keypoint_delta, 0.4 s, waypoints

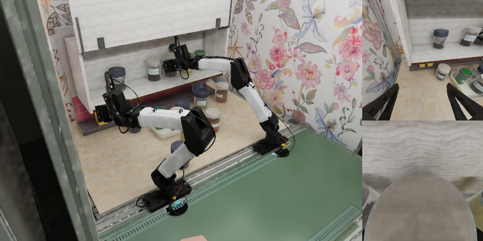R -61 605 1520, -46 35 82, 87 -1 49, 79. L -292 588 1004, -42 26 87, 90 0 44, 91. Camera 866, 0 54 84, 100 0 0

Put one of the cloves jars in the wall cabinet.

R499511501486502489505502506 L500500500504500502496500498
